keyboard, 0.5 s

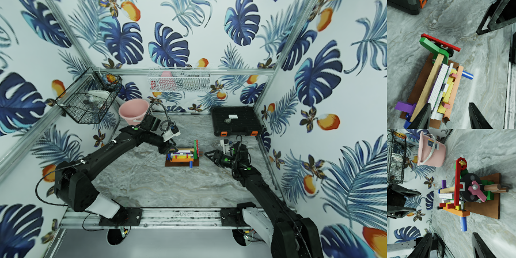R 88 644 328, -79 39 47, 47 88 6, 50. L -101 609 363, 69 72 8, 33 -22 -92, 47. Camera 808, 0 78 63, 100 0 0

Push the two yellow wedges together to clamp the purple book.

L> a1
